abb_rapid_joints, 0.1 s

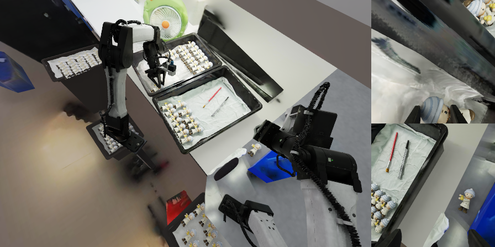R joints 19 57 62 -59 -7 20, 237 -207 226, 51 30 -81, 10 -95 -29, 70. L joints 13 125 95 -89 23 99, 311 316 69, -34 -48 -81, -91 -6 41, 31. Camera -84 -90 721, 38 24 -90, 54 -84 0
T_ROB_R: MoveAbsJ [19.4,57.4,61.7,-58.8,-6.6,20.2], vmax, fine, tool0;
T_ROB_R: g_MoveTo 69.7;
T_ROB_L: MoveAbsJ [13.3,124.8,95.0,-88.8,23.3,99.5], vmax, fine, tool0;
T_ROB_L: g_MoveTo 31.1;

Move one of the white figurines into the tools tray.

T_ROB_R: g_MoveTo 70.2;
T_ROB_L: MoveAbsJ [13.4,124.1,94.8,-88.5,23.1,99.6], vmax, fine, tool0;
T_ROB_L: g_MoveTo 14.6;
